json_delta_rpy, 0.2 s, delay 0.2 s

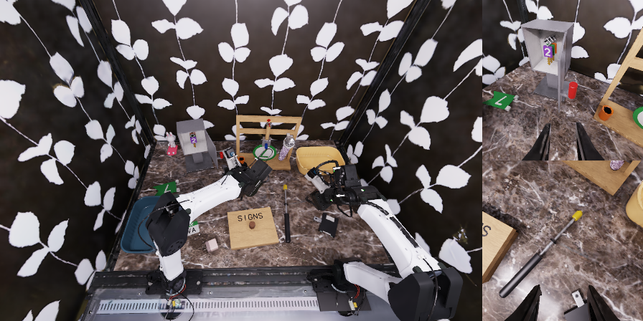R 269 -227 171, 46 33 -82, 57 -82 0, 46. L 380 118 235, 81 50 -32, 53 -85 2, 27. Camera -131 74 873, 64 -2 -77, -1 -100 1

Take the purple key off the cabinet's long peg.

{"right": {"grip": 0.51}, "left": {"position": {"x": 14.8, "y": 12.9, "z": 34.7}, "rotation": {"roll": 1.8, "pitch": -8.6, "yaw": -9.6}, "grip": 0.29}}
